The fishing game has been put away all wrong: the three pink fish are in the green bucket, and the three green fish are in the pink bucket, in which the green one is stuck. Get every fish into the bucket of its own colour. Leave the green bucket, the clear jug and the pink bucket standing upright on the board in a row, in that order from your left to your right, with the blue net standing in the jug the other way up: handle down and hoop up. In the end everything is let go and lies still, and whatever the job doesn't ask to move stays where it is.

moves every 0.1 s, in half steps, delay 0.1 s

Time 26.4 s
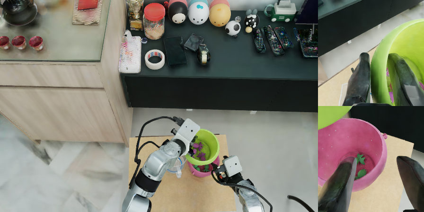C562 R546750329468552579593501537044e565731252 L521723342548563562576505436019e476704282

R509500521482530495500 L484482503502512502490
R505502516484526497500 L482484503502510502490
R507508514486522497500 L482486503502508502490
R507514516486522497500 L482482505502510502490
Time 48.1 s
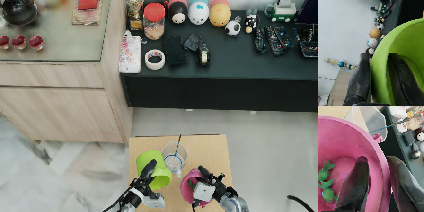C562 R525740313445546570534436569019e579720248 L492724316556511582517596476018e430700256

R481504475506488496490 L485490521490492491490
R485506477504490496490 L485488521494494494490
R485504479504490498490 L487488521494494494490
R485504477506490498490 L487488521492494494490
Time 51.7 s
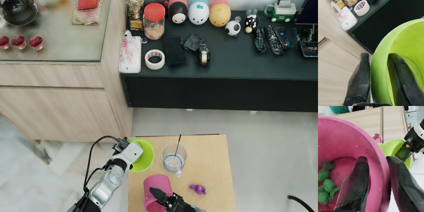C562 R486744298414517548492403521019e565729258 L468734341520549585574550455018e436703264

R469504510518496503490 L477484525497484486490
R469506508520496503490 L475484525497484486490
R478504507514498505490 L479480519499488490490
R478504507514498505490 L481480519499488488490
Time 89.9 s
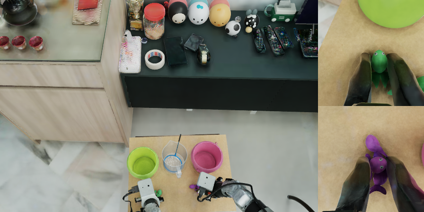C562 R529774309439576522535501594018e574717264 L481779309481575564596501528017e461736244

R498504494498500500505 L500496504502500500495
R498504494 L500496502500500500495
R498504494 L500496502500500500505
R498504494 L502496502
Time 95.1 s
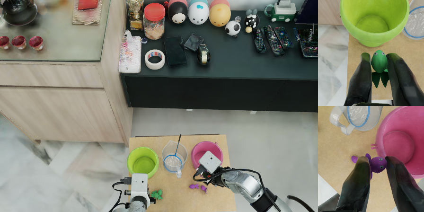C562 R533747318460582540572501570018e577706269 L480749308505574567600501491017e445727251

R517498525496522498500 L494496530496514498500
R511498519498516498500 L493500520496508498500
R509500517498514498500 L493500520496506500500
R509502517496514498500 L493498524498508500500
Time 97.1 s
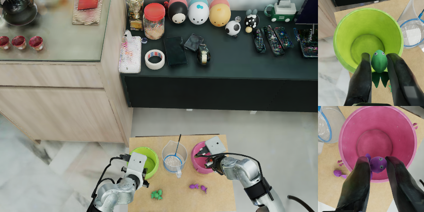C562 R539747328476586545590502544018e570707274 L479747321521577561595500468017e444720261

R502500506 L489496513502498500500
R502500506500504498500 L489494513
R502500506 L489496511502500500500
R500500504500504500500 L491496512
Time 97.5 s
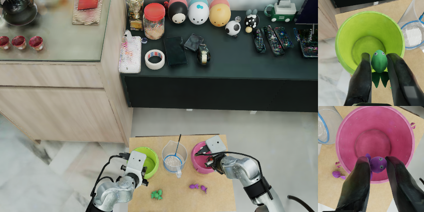C562 R539747329478586546591501542018e570707275 L479747322522576561594500467017e444719262

R502498506 L491496512
R500498506500504500500 L491496512500500500500
R502500506 L491496512
R500500504498504500500 L491496512
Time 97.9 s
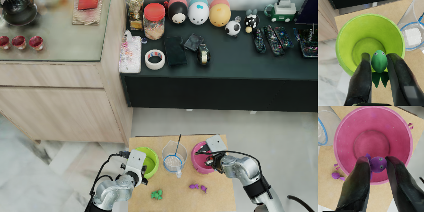C562 R539747329479586546591501541018e570707275 L479746323523576561594500465017e444719263

R500498504 L491498510
L492498508
L492496508
L492496506
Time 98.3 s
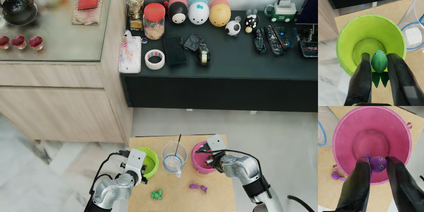C562 R540748330479587546592501540018e569707276 L478747323523576560594500465017e444718263

L492496506
L492496506
L494496506
L494496506
L492496506
L494496506
L494496506
L494496506
L494496506
L494496506
L494496506
L494496506
L494496506
L494496506
L494496506
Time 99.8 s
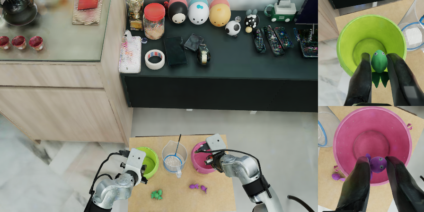C562 R539747330479587546592501540018e569707276 L478746323522576560594500466017e444718263

L494496504
L496496504
L496496504
L496496504
L496498504
L496498504
L496498504
R498512504498498500500 L498508508496502502500
R498522508496498498500 L499520510490504503500
R499530510496498496500 L497532510486504507500
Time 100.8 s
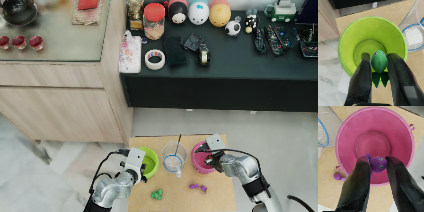C562 R538748330478587544591503541018e568707276 L478747325523578559594500465017e445717265

R504530508496500494500 L498534508486502507500
R501532510496500494500 L499534510486504505500
R501532510494498494500 L499534510484504505500
R501532510494498494500 L497536510484504507500
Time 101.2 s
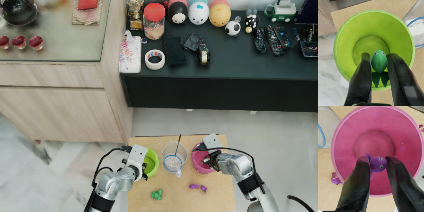C562 R537754332479589541591503541018e565707278 L479753327521584550592500462017e448715269

R506530508494500494500 L498536508486502507500
R504532508496500494500 L498536508486502507500
R503532510496498494500 L499534510486504507500
R503532510496498494500 L499534512486504507500
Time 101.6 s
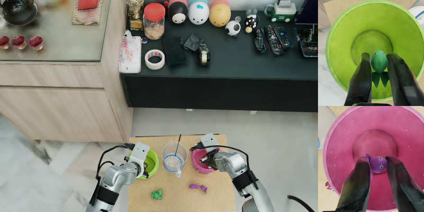C562 R536758333480590538591503542018e561708280 L479758328520588543591499459017e451713273

R505530510494498494500 L495532512486502507500
R505530510496498494500 L495534510488502507500
R507530510496498494500 L495534512488502507500
R508528508496500494500 L495534512490502507500
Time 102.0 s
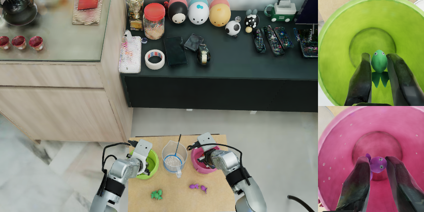C562 R535763335480591535590503543018e557708282 L480763329518592535590499457017e456710277

R508524508498500494500 L493528512494500506500
R508522506500500494500 L492524508
R510514507502498494500 L494512508
R508506504 L496502506
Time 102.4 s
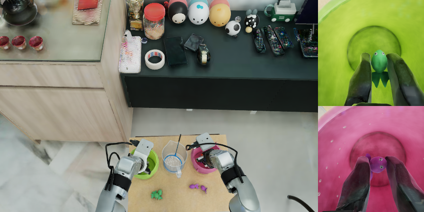C562 R535767336481592534591503542018e553708283 L479768330516594531590499457017e460709279

R508502502500498494514 L498498506502500502514
R506502500500498496508 L500496506502502502508
R506502500 L498496506
R506502500 L498496504
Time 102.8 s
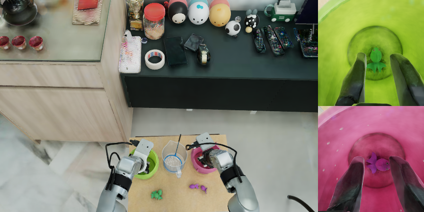C562 R535767336481592534590503542026e553708283 L479768330516594531590499457025e460709279

R506502500 L500498504
R506502500 L500496504
R506502500 L498498504
R510478493504498496500 L496470496512500497500
R515456483510498499500 L491444489521500491500
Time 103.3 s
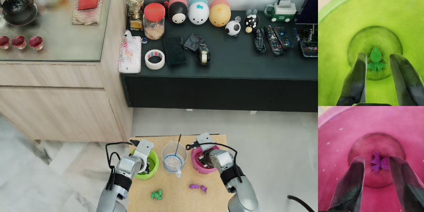C562 R537766336482592536591501542026e555708282 L478768330514593533591501457025e457709277

R505440474512498505500 L501420484527502483500
R493434474512496509500 L513408487529504482500
R495432474512496509500 L511408487531504482500
R500434472512496509500 L507408484531504484500
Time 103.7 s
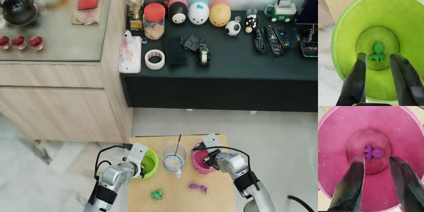C562 R540754332480588543591500542026e566708277 L476754326522585548590501457025e446713269

R494452470510494507500 L513432481523508487500
R490468469508492506500 L521456479515512491500
R490482469506490504500 L523474477508516492500
R495488476504492504500 L515484481504512494500
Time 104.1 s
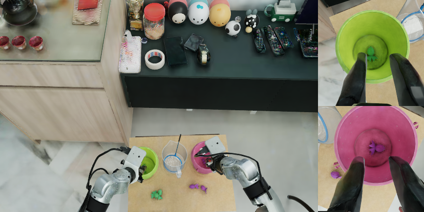C562 R539748327475585546589501546026e571707273 L478747322529579554587501451025e442713265

R493494476504492502500 L517490479502514496500
R492498471504492502500 L519496477502516496500
R492500469504492502500 L520498473500518498500
R491498475504494504500 L517500479500514498500
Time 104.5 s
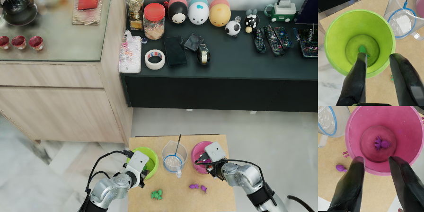C562 R538748323472584547587501550026e574708270 L482747318535578551582499443025e440713263

R493498476504492504500 L515502479502514500500
R493500474504492502500 L515504477502514500500
R494502470504492502500 L517504475502516500500
R491502473502492504500 L515502481502514498500
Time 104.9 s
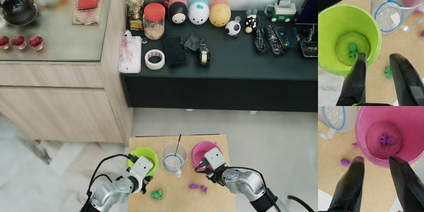C562 R536747318469583547584501554026e577709267 L485747314540578548577499436025e439713262

R495506476504492504511 L511508481502514500511
R495512476504490504511 L507516480502516500511
R497516474506490502506 L507520480500518498507
R499516478506490500500 L507522480502518498500
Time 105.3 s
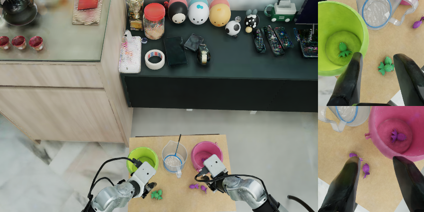C562 R535749313464581546581503559036e579709263 L487750310545578543570499428036e438713260

R501512484506494500500 L507514488502512498500
R503516490504494500500 L503518490502510500500
R505526488504492502500 L500522492502510500500
R509534488504492500500 L497528490502512500500
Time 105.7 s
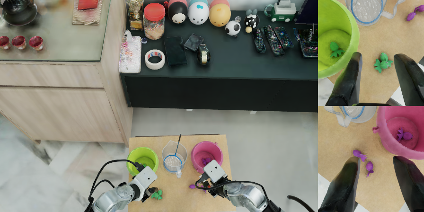C562 R535752311460579546578503563036e580710260 L488754307549578539563499422036e437713258

R509536486504492500500 L497528490502512500500
R507534488504492500500 L494528492502512500500
R509534486504492500500 L496526492502510500500
R511532489502494498500 L494526492502508500500
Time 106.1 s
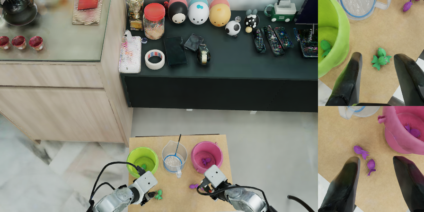C562 R535757309456577546575503566036e581711257 L488758305552577536557499418036e436714257

R509524490 L494518496
R508522492500496498500 L494516496500506500500
R507526488500494500500 L494516496500506500500
R507528488 L494520496500506500500
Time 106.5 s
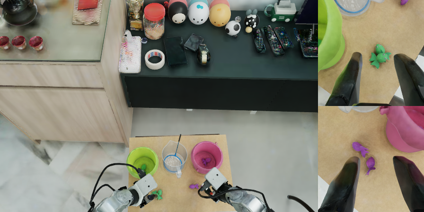C562 R536760309455576546573502569036e581712256 L488762303554577533553499415036e436714256

R505526488500496500500 L494518496500506500500
R505524488500496500500 L494516496500506500500
R507524488 L496514496
R507522488500496500500 L494514496502504500500
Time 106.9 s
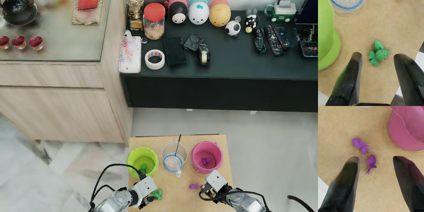C562 R536763308453575546571502570036e581713254 L488764302556577531550499413036e436714255

R505520488 L494514496
R505520488498496498500 L496512496500504500500
R505518488 L496510498
R505518488498496498500 L496510498500502500500
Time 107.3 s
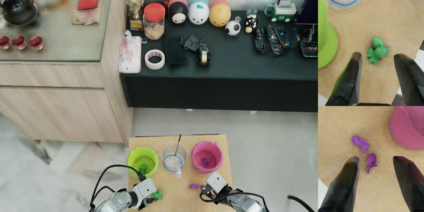C562 R536765308452575546570501571036e581714254 L487766301556577529548499412036e436715255

R505516488 L498508500502502500500
R505518488 L498508498
R503516488 L498508498500502500500
R503516488498498500500 L498506498
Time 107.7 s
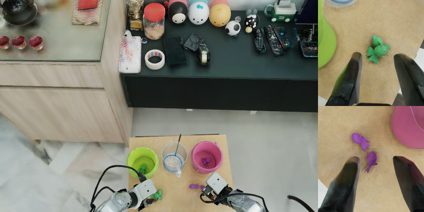C562 R536766307451574546570501572036e581714254 L487767301557577529546499411036e436715255

R505516486 L496508498500502500500
R505516486 L498506498
R505514488 L498508498500502500500
R505516488498496498500 L498508498
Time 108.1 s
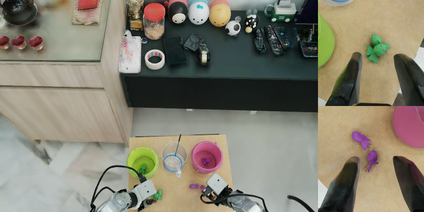C562 R536767307451574546569501572036e581714253 L487768300557577528545500411036e436715255

R505516488 L496508498498502500500
R505516486 L498506498
R503516486 L498508498500502500500
R503516486 L498506500
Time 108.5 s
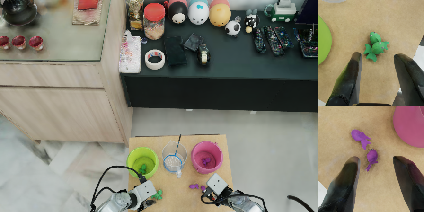C562 R537768307450574546568501573036e581715253 L487769300557577527544499410036e436715255

R503514488 L498504500
R505512488 L498504498
R503512488 L498502498
R503510488 L498502498
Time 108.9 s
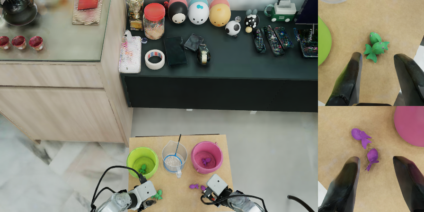C562 R537768307450574545568501573036e581715253 L487769300557577527544499410036e436715255

R503510488 L498502500
R505510488
R505510488
R505510488
R505510488
R505510488
R502508492
R500504494
hold
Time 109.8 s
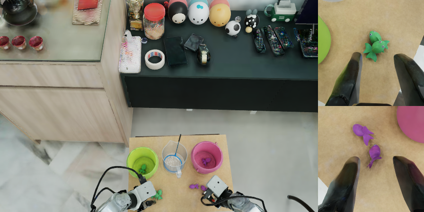C562 R537769306451575545568501573036e581715253 L487769300557577527544499410036e436716254

hold
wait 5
R496506506500504500500 L506504500500504500500
R491510512500508500500 L514508503500508500500
R491514516500512500500 L516512503500510500500
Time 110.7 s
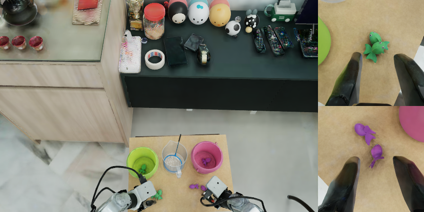C562 R536770306451575545569502572036e580716253 L488769300558577526542499409036e437716255

R491510516500512500500 L514514503500508502500
R491510514500512500500 L512512503500506502500
R493506512500508500500 L508508502
R494506508 L506508502500504500500
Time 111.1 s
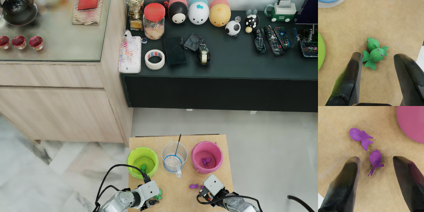C562 R535772308455575548574501567036e578719254 L490772301559577524539499408036e439718257

R494506508500504502500 L506510502500506500500
R494508508 L508510502
R494506508 L506510502
R494504508502502502500 L506508500
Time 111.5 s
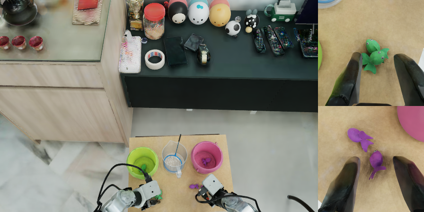C562 R534774308455575548575502566036e577720254 L492773301560577523537499407036e440718258

R494504508 L504506502500504502500
R496504508 L504504502
R496504506 L502506502
R496504508 L502506500
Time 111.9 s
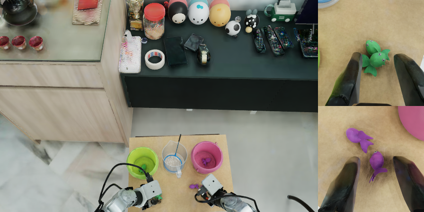C562 R534775308456575549576502565036e576721254 L492775301560577522536499407036e441719258

R494504508 L502506500
R496502506 L504506500
R496502506 L504506500
R496500506 L502504500
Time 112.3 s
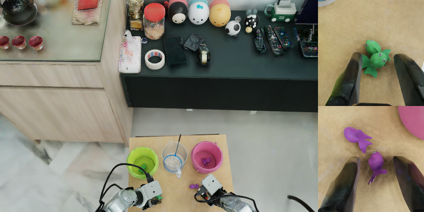C562 R534776309456575549576502565036e576721254 L492776301560577522536499407036e442719258

R496502504 L500504500
R494502504 L502504500
R494502506 L502504500
R494502506 L502506498
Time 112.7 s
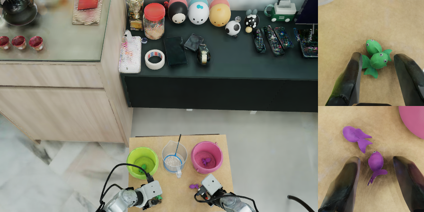C562 R534777309456575549576502565036e576722254 L492776302560577522536499407036e442720259

R494502506 L502504500
R494502504 L502506498
R494502504 L502506498
R496502504 L502504500
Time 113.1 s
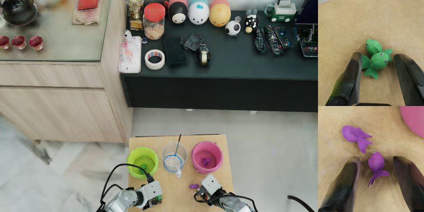C562 R534778309456575549576502565036e575722254 L492777302560577522536499407036e442720259

R496502504 L502504498
R496502502
R496502500500500500495 L502500498500502500495
R496502500500500500495 L502500498500502500495
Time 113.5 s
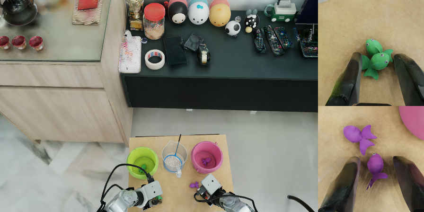C562 R534778310456574550576501565034e575722254 L493777302560577522536499407035e442720259

R496502500500500500490 L502500498500502500490
R494502500498500500490 L500500498500500500490
R494502500498500500490 L500500498500500500490
R494502498498500500490 L500500500500500500490
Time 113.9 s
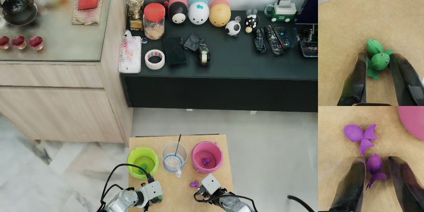C562 R534778310456575550576501565020e575722255 L493777301560577522536499407020e442720259

R494502498498500502490 L500500500500500500490
R494502498498500502491 L500500500500500500491
R494502498498500502495 L500500500500500500495
R494502498498500502495 L500500500500500500495
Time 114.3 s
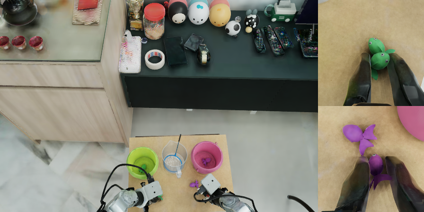C562 R534778310457575550576501565018e575722255 L493777301560577522536499407018e442720259

R494502498498498502495 L500500500500500500495
R494502498498498502505 L500500500500500502505
R494502498
R496502498
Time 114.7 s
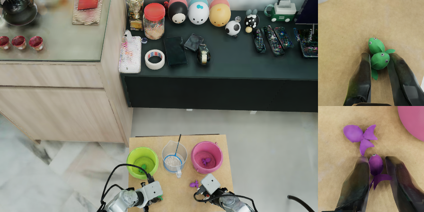C562 R534778310456574550576501565018e575722255 L493777301560577522535499406018e443720259

R496502498
hold
hold
hold
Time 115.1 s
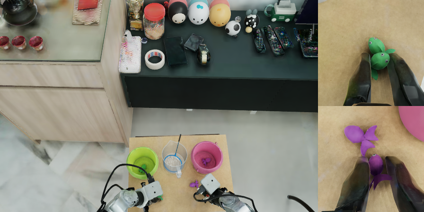C562 R533778310456574550576502565018e575722255 L493777301559577522535499406018e442720259

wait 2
R500490496 L500490498
R500478496 L498478498
R500468496 L500468496
R500462502 L504464498
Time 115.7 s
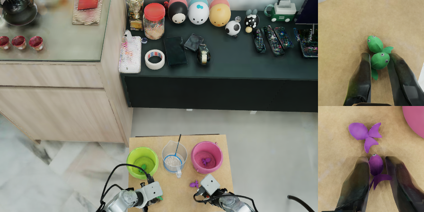C562 R533776308456576548575502566018e576721255 L492775301559578521535500406018e441719259

R500472504 L506476498
R500482506 L504486500
R502490506 L502494504
R504490508 L502496504
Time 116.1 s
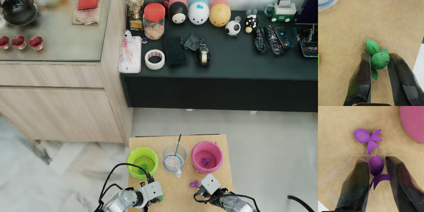C562 R533774308455576548575503566018e577720255 L492772300559578521535499406018e440718258

R504490508 L502496504
R504490508 L502498504
R502490508 L502498502
R502490508 L502498502
R502490508 L502498502
R502490508 L502498502
R502492508
R502492506 L502498502
R502496504
